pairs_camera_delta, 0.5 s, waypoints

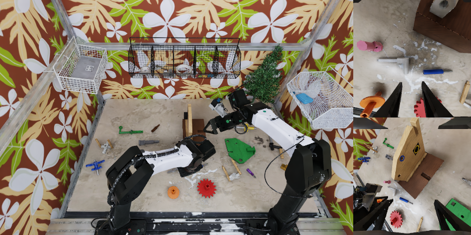R 166 47 858, -57 32 76, 74 -20 64, 91. L 50 242 858, -5 42 91, 92 -33 21, 35. Camera 874, 0 -64 -77

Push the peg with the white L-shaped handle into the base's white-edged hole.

R: position x=+0 y=+0 z=+0 | L: position x=-11 y=+7 z=-1 rotation rx=-0.4 ry=-2.0 rz=+1.5 grip=-1
